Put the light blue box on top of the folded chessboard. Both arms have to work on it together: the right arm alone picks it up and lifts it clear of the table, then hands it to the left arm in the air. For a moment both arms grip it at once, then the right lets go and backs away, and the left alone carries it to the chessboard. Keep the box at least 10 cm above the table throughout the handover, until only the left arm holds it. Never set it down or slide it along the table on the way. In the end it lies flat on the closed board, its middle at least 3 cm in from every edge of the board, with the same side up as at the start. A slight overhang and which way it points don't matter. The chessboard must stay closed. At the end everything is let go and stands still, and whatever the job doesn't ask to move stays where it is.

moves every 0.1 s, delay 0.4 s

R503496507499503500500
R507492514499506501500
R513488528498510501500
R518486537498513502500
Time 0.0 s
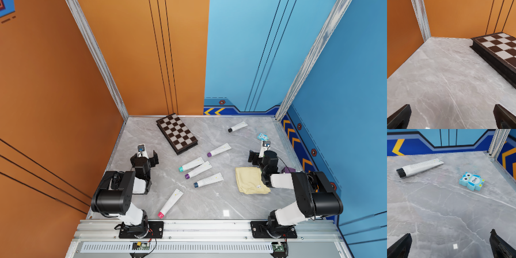C550 R596702382515544588599498484096 L428698379477531592597506523096

R517491531497513502500
R520498529496515502500
R521504530495516502500
R518504523496513502500
R518505522497514502500
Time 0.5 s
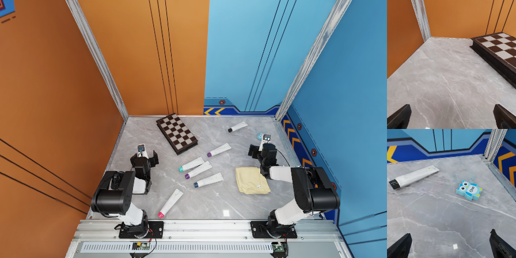C550 R598699390519545587598499479096 L428698379477531592597506523096

R518505519497515502500
R515505519498513501500
R514505516498514501500
R513506512497514501500
R513505513498513501500
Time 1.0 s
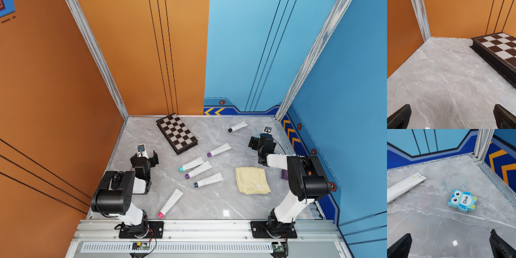C550 R604699402531550581593500464096 L428698379477531592597506523096

R511503508499510501500
R509504505498510501500
R508504506498511501500
R508503508498511501500
R507503506498511500500
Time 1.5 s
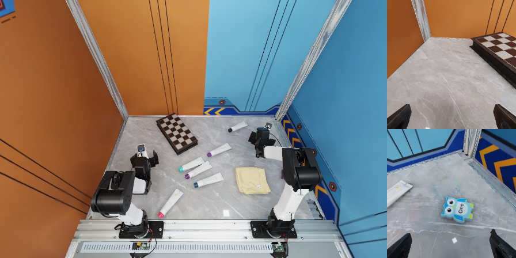C550 R608702409541553574587500451096 L428698379477531592597506523096

R506504504498511500500
R505504505498512500500
R504503503499509500500
R503502501499507500500
R502501499499504499500
